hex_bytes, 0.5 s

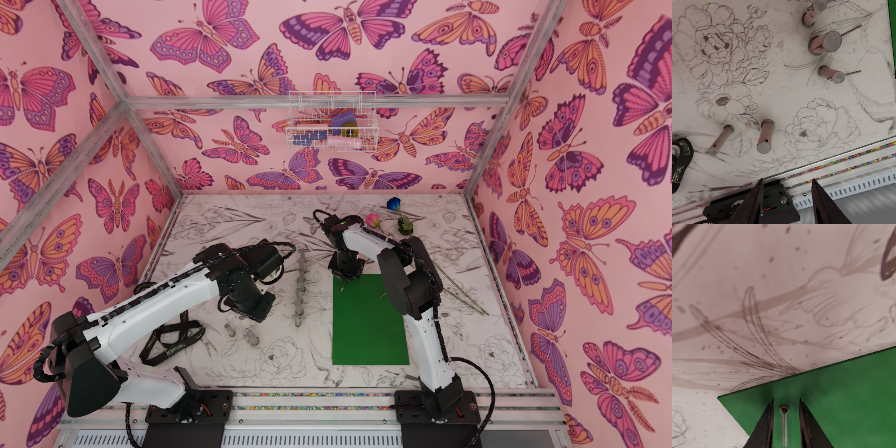R 28 867 481, 0 100 -1, 94 0 -35, 18. L -196 724 306, 4 100 4, 92 -2 -40, 34. Camera 882, 0 78 63, 100 1 0

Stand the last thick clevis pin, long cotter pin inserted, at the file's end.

800800800800800800CD972276881380878CC649EE
